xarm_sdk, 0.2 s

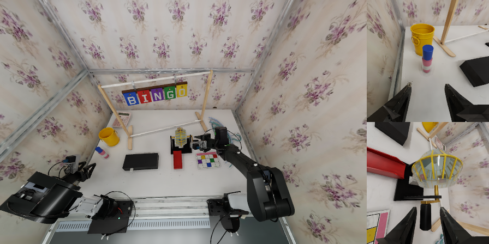R 338 -151 137, 49 71 -50, 69 4 73, 44. L 208 480 100, 87 -18 -46, -18 -98 5, 63. Camera -56 -60 791, 64 -2 -77, -2 -100 1
right.set_servo_cartesian([338.0, -151.1, 137.1, 124.8, -27.9, 127.4])
right.set_gripper_position(405)
left.set_servo_cartesian([208.3, 479.7, 100.3, 173.9, -62.2, -5.0])
left.set_gripper_position(584)

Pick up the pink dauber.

right.set_servo_cartesian([338.2, -151.2, 137.4, 124.8, -28.0, 127.4])
right.set_gripper_position(415)
left.set_servo_cartesian([220.7, 480.7, 109.0, 179.3, -69.1, -11.5])
left.set_gripper_position(590)
